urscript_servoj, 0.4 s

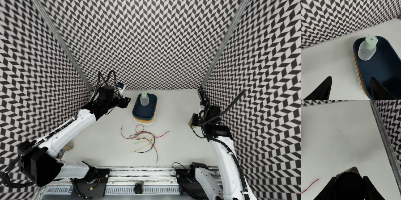R joints -9 56 51 -41 0 0, 289 -347 212, 67 -11 -73, -16 -99 0, 40. L joints -23 85 72 -21 0 0, 413 119 264, 75 -35 -56, -42 -91 0, 63. Camera -41 -55 796, 63 1 -77, 0 -100 -1
servoj([-0.1562, 0.9828, 0.8929, -0.7145, 0.0028, 0.0042]) # right
rq_move(147) # right
servoj([-0.4040, 1.4833, 1.2629, -0.3625, 0.0078, 0.0072]) # left
rq_move(85) # left

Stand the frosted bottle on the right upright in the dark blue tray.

servoj([0.0087, 1.0686, 1.0700, -0.7722, 0.0040, 0.0003]) # right
rq_move(255) # right
servoj([-0.3407, 1.3373, 1.0771, -0.3342, -0.0026, 0.0062]) # left
rq_move(75) # left
